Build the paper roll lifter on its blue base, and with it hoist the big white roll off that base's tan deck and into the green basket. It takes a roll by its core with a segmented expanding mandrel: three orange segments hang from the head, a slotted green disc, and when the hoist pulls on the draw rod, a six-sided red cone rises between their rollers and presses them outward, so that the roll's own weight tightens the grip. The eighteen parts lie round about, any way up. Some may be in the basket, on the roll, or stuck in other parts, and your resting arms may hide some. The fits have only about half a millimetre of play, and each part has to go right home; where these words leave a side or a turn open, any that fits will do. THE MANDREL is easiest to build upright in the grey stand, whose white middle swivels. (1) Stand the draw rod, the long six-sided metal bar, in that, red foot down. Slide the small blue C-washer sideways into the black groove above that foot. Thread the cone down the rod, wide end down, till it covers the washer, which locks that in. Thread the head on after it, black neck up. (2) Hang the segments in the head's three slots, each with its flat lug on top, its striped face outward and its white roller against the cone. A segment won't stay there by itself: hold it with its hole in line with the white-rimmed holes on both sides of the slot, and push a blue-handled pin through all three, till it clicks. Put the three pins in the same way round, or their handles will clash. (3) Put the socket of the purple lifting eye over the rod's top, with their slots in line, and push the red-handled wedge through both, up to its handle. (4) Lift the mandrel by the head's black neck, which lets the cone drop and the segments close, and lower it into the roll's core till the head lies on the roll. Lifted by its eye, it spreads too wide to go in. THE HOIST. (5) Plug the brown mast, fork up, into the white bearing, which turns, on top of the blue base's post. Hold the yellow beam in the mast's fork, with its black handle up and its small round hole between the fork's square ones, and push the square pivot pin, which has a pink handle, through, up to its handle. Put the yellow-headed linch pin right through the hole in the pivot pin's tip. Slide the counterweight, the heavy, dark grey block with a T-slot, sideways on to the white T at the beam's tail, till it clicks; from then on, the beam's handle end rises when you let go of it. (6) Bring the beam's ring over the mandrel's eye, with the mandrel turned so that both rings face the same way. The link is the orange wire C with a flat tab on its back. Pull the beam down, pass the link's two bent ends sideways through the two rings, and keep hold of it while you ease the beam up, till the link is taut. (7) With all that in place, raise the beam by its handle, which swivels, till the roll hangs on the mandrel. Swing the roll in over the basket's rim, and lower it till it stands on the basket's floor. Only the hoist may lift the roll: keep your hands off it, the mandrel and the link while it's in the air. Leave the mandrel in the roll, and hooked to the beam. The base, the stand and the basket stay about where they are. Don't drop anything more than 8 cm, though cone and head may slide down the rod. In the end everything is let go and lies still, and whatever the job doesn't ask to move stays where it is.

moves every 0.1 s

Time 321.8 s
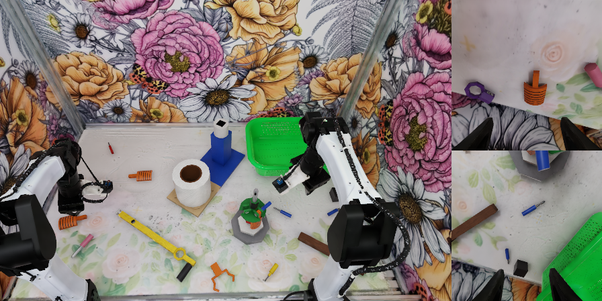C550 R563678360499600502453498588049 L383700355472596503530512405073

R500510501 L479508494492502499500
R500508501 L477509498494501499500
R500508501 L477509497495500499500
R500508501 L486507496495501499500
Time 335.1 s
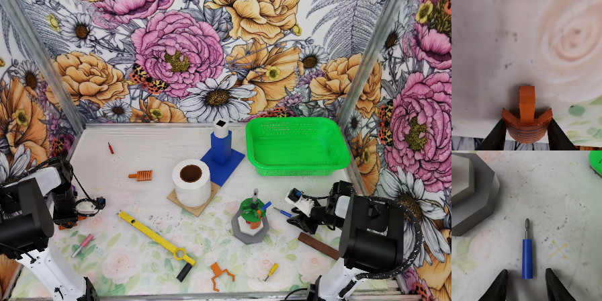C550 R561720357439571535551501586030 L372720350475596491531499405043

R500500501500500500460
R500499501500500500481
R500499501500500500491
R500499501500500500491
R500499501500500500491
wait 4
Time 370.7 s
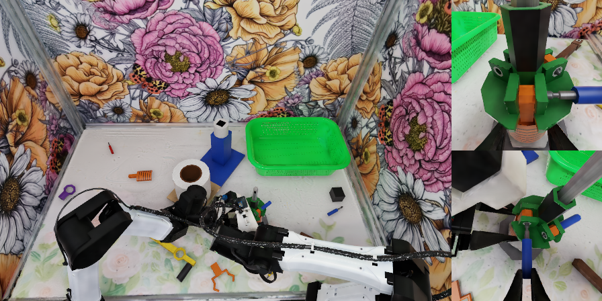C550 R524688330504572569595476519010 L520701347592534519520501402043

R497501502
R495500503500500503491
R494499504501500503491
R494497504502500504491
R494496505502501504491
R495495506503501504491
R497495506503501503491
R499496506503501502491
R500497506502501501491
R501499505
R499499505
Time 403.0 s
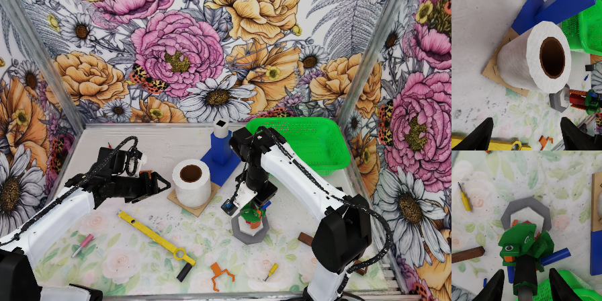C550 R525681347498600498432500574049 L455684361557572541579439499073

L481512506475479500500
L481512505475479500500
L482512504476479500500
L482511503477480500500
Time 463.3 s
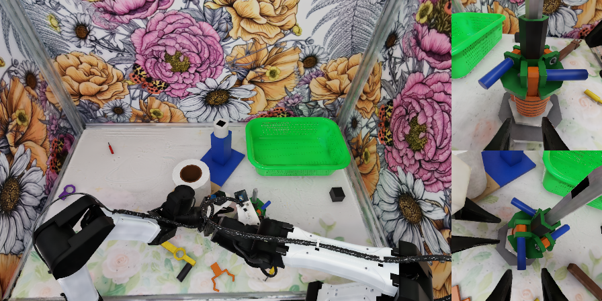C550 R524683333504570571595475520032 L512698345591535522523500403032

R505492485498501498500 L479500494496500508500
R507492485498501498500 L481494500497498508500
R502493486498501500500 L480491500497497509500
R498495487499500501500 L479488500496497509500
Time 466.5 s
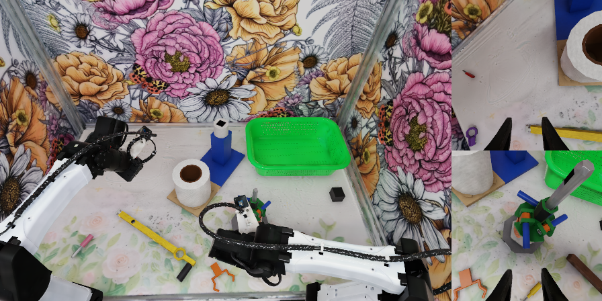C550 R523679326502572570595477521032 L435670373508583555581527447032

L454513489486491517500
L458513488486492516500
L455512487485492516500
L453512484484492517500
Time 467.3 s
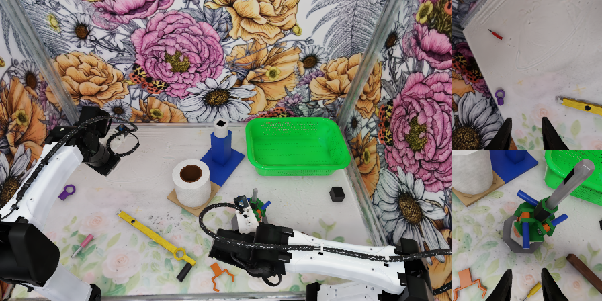C550 R523679326502572570595477521032 L411671374478589541583539459032

L456510481482493515500
L454511479481493516500
L459510480482494514500
L457511482483493514500
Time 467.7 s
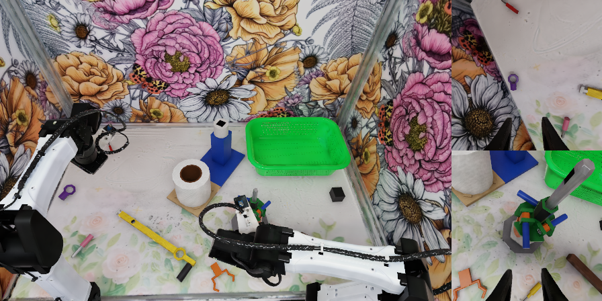C550 R523679326502572570595477521032 L399671373466589531582544463032

L456511485483493514500
L459511487484494513500
L460515493487494511500
L463518498489495510500
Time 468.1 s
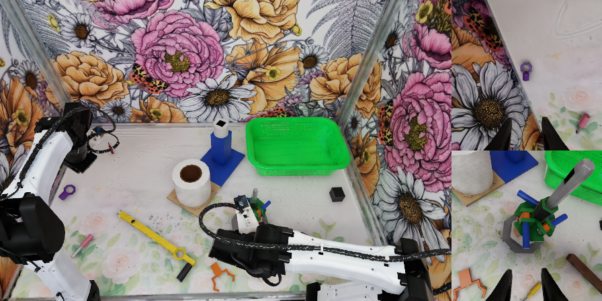C550 R523679326502572570595477521032 L387674373455587521580550466032

L461520505491495509500
L471515505493497508500
L477523501492498506500
L481531496490499504500
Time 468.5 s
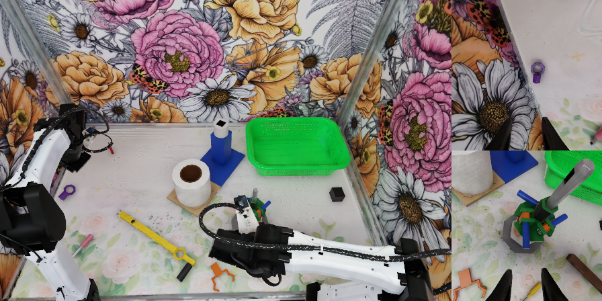C550 R523679326502572570595477521032 L378679377449585517579553469032

L480542494487498503500
L482544490485498502500
L483547488484499502500
L485545487486500501500
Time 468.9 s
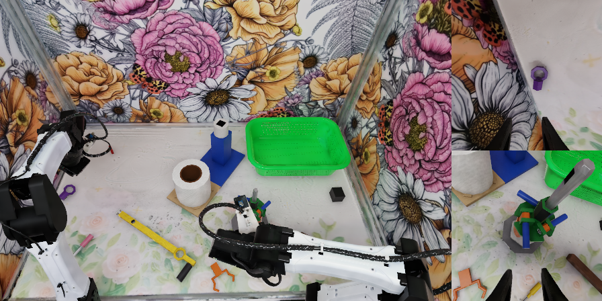C550 R523679326502572570595477521032 L372688379448585512579553469032

L485543486486499501500
L489536486487500501500
L491532484487500501500
L494528482487500501500
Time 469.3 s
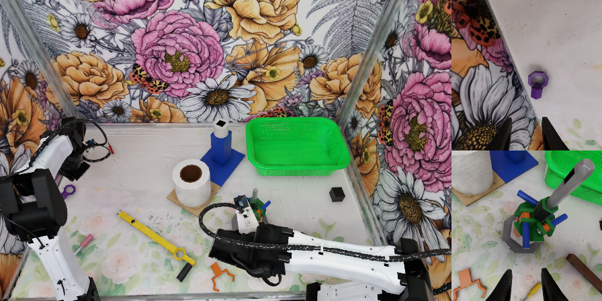C550 R523679326502572570595477521032 L368697380448585508580551468032

L493527480487500501500
L494528479487500500500
L495526478486500500500
L496523479487501500500
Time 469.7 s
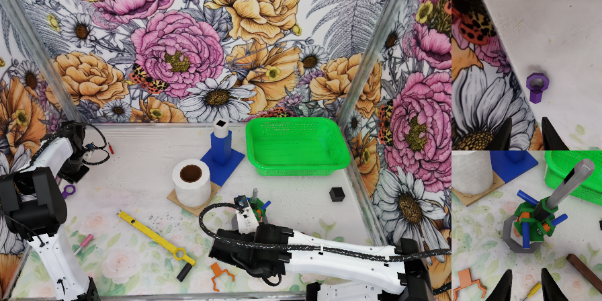C550 R523679326502572570595477521032 L366701379448585506580551468032

L496521478487500500500
L496520477487500500500
L495520476487499500500
L495520476487499500500
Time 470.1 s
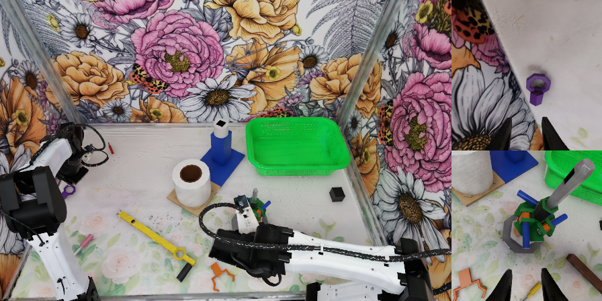C550 R523679326502572570595477521032 L365703378448586504580550468032

L497518477487500500500
L499516478487500500500
L501515478488500500500
L501515479488500500500
L501514479488501500500
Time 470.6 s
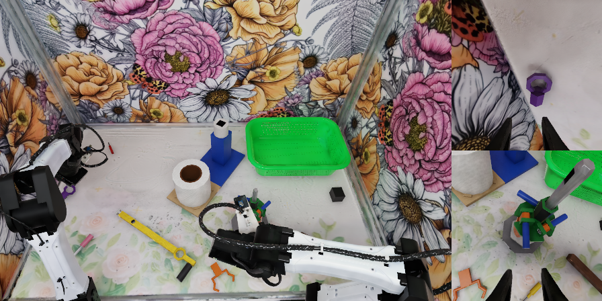C550 R523679326502572570595477521032 L364704378448585503581550468032

L501514479488501500500
L501513480489501499500
L501509485491500499500
L501504490495500499500
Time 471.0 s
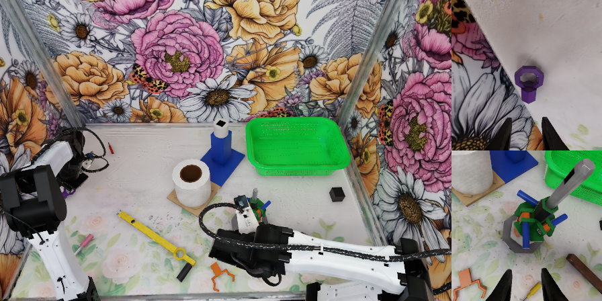C550 R523679326502572570595477521032 L364707374449586497581547464032

L500500495
L500498498
L500498500
L500498500
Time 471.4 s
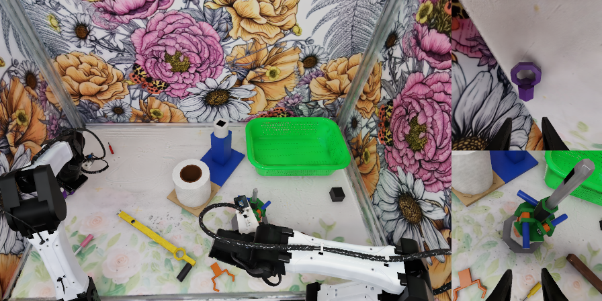C550 R523679326502572570595477521032 L364708372449586494581545463032

L501498501
L501498501
L500498501
L501498501
L501498501
L500498501
L500497502
L500498501
L500497502
L500498502
L500498502
L500498502
L495503508504500501500
L490509515507501502500
L490509514506501502500
L489514508503500501500
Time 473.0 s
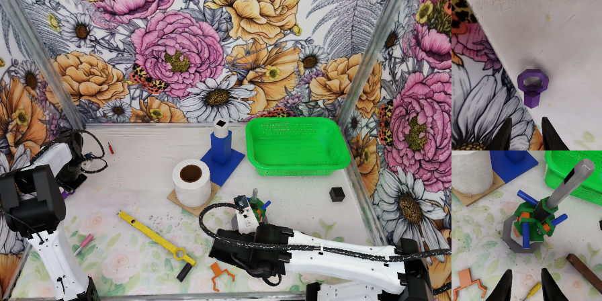C550 R523679326502572570595477521032 L362708375448585498580549465032

L490517503
L491521499498500500500
L494521498497501499500
L495521499497501499500
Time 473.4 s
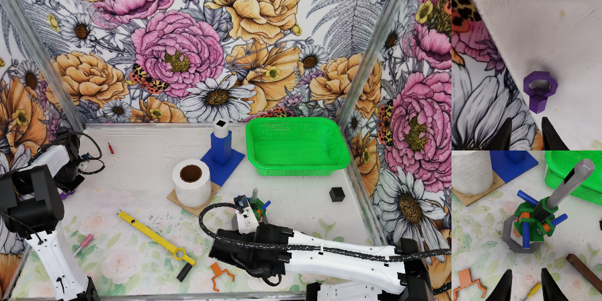C550 R523679326502572570595477521032 L359710375447585500580550466032

L496522498496501499500
L496524496495500498500
L497524496495500498500
L497523495495500498500
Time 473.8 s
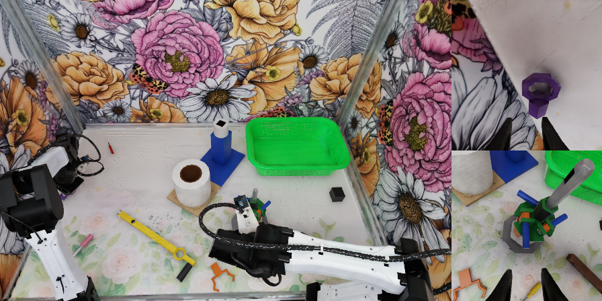C550 R523679326502572570595477521032 L358712374447585498580549466032

L498522495495500498500
L499520496496501498500
L500518497496501498500
L501517498496501499500
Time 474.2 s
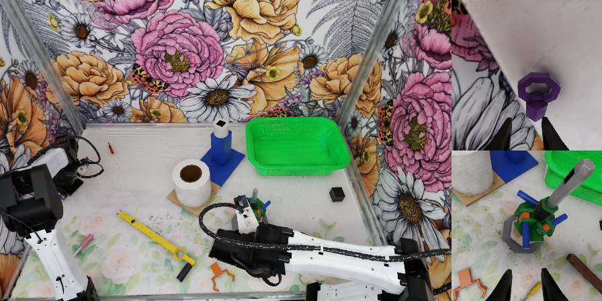C550 R523679326502572570595477521032 L358714373447585497580548465032

L501515499497501499500
L501515499497500499500
L501515499497500499500
L501514499497500499500
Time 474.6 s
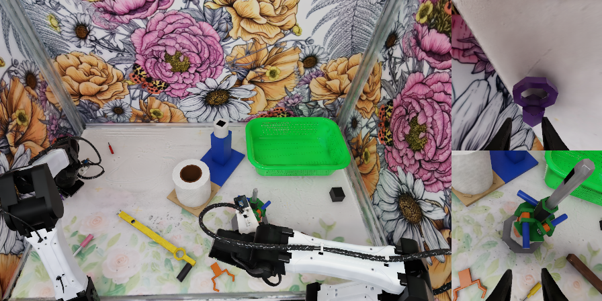C550 R523679326502572570595477521032 L358716373448585496580547464032

L500508500
L500503500
hold
hold
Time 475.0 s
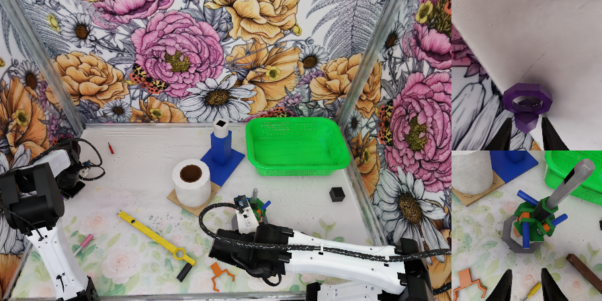C550 R523679326502572570595477521032 L358718372448585495581547464032

L500499501500500500467
L500499500500500500467
L500499500500500500479
L500499500500500500479
L500499500500500500479
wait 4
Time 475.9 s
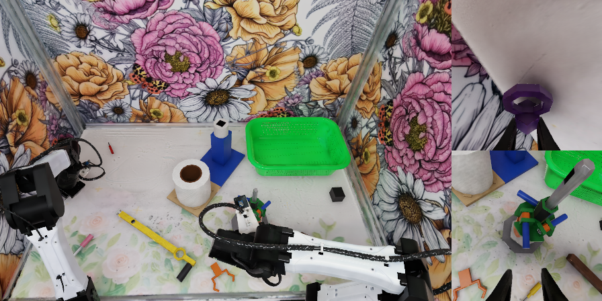C550 R523679326502572570595477521032 L358718372448585495581547464021

R503504500500500498517 L501489498499500500490
R505508499499500497517 L501478496497500500490
R505507499499500497509 L502473497498500499490
R503504500 L502469500
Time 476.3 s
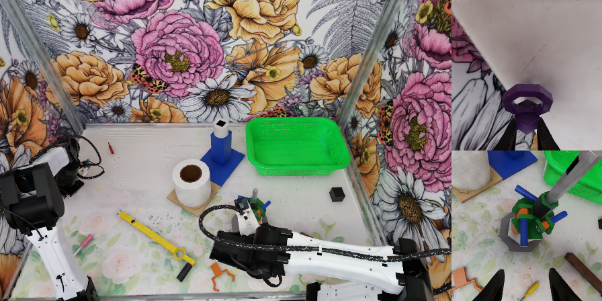C550 R524681326504572569594475521048 L358715372449586492581545462021

R493504496496498503500 L507470502502502499490
R485507493493496507500 L513469504504504498490
R481507492490494512500 L520471501504505495490
R479506492487494515500 L525472499504506493490
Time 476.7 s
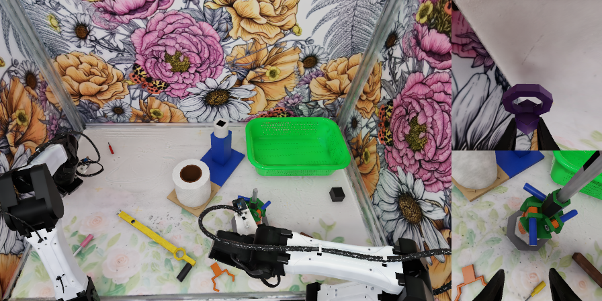C550 R521683325499575566595481524048 L360710371451587493582542461021

R480501493487493519500 L532473497504508491490
R480496494488492521500 L537474495504510490490
R479493494489490522500 L543476492504512488490
R476491495491489523500 L548477490504513487490
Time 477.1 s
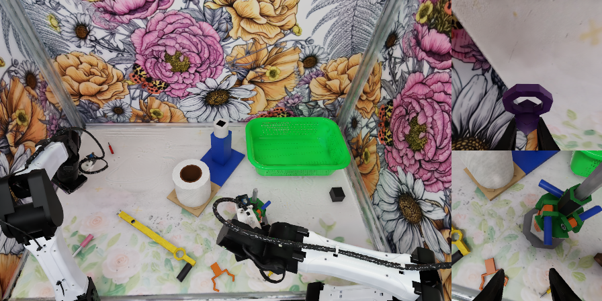C550 R519682324485579559596498528048 L368705371458591499582538456021

R477492495493490519500 L539481492503511489490
R476489496495489518500 L540482490503511488490
R475486497496488518500 L542484487503512488490
R476483498497489519500 L545484483503513487490
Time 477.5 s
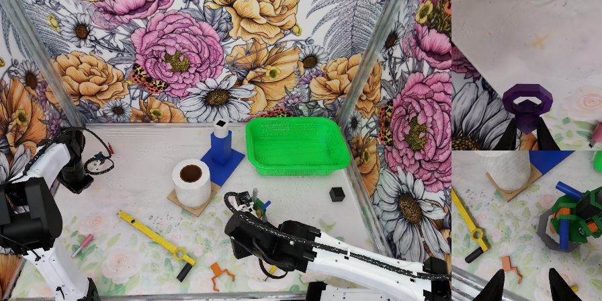C550 R514681324468579552593515535048 L381700368469595506580529448021

R475480498499488521500 L548482482504514487490
R474477498501487522500 L548482482505514487490
R473474499502486522500 L549484479504515487490
R473470501504485523500 L549486478503515486490
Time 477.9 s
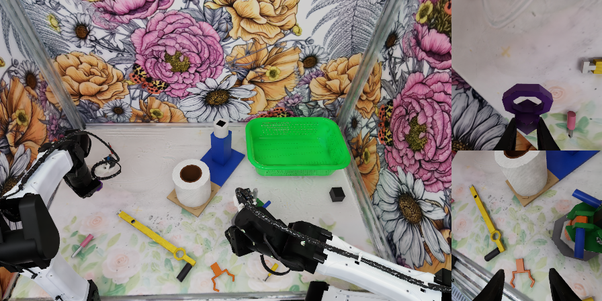C550 R511677324452573549586529541048 L394696363480597513575524439021

R473467501506485523500 L549488478503516486490
R474467501507485522500 L546489479503515486490
R474463500509484523500 L548490479502516485490
R475460502512483524500 L549489480503517485490
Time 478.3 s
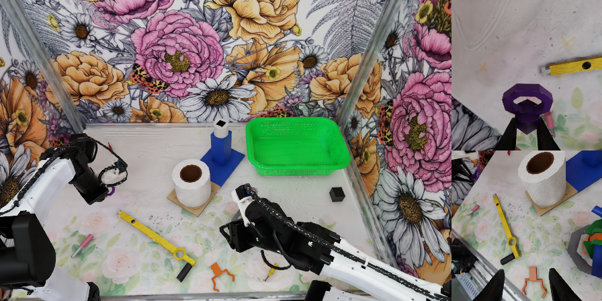C550 R507673325439564547578539549048 L405693358492598517569518430021

R477461501512484522500 L545490483502515486490
R478457501515484522500 L546490483502516485490
R478454500517483523500 L547489483502517484490
R482457500516485521500 L542490484502515486490
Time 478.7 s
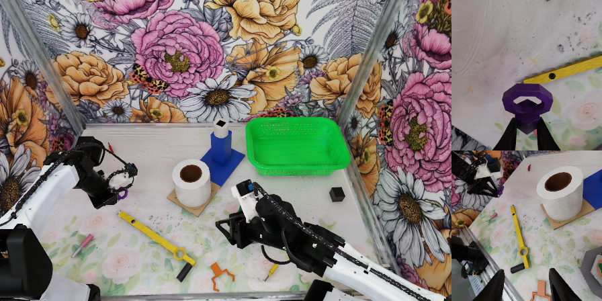C550 R504668327425549545566546560048 L419691353508598519559511420021

R483455500518485521500 L545487483502516485490
R484452499521484521500 L547485484503517484490
R486456498520486519500 L542487485502515485490
R488455497522486518500 L542483486503515485490
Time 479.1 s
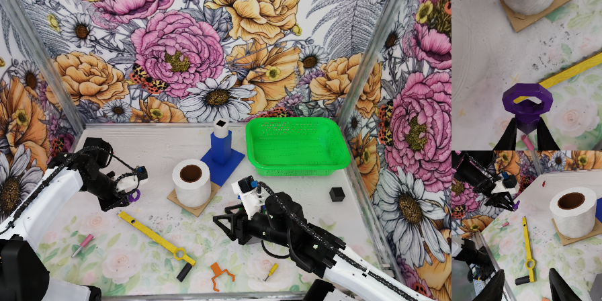C550 R501663329417535543555546570048 L430688351521596519548507413021

R489454495524486518500 L543478488504516484490
R492456496523487517500 L542476490504516485490
R493459495525486517500 L545473489504517484490
R494460494527485517500 L547471488505518482490
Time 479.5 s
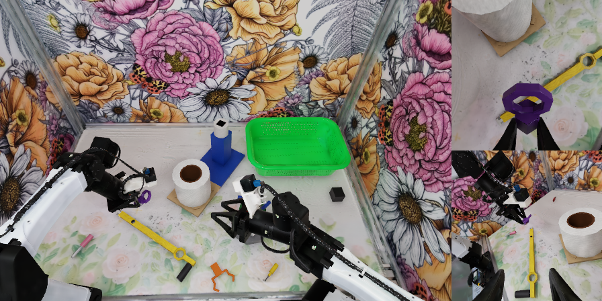C550 R500659330411520540545540580048 L441684348534593516536503407021

R495464493525487515500 L542473488504516484490
R497465490527487515500 L543472485503516483490
R499467488529486514500 L545470485503517482490
R501470489527488513500 L541472486503516483490
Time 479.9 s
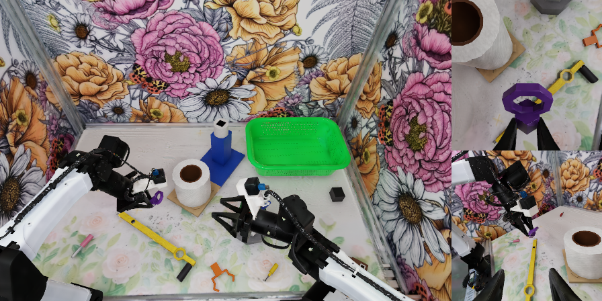C550 R500657330407507536536532588048 L450681346545589512525501403021

R502471486528488512500 L541471484502517483490
R504471483530488511500 L543469482501517482490
R505473484527490510500 L539471484501516484490
R506478485526491508500 L541471483500517483490
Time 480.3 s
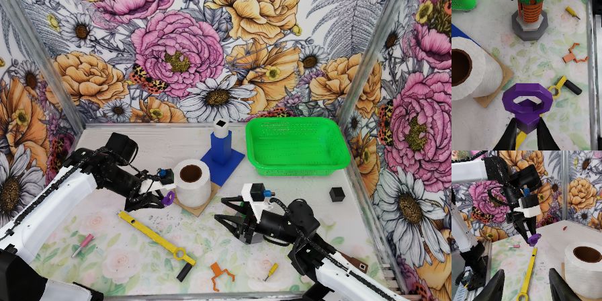C550 R501656329405496530529518594048 L461674342556582507510501401021

R506484486525492507500 L542471482500518482490
R506488487522494506500 L538473483500516483490
R506493493517498504500 L537472482500516483490
R505494498514501503500 L534472484501515484490
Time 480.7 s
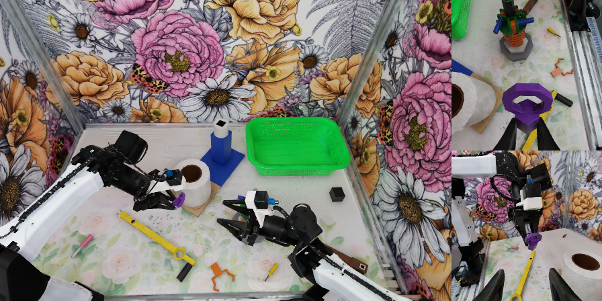C550 R502658328404490526526506596048 L471669338566575497495500400021

R506497503511503502500 L532472484501515485490
R505496504509503502500 L527476486501512487490
R500489501508500502500 L523478487500511489490
R496484497508498503500 L520481488500510490490
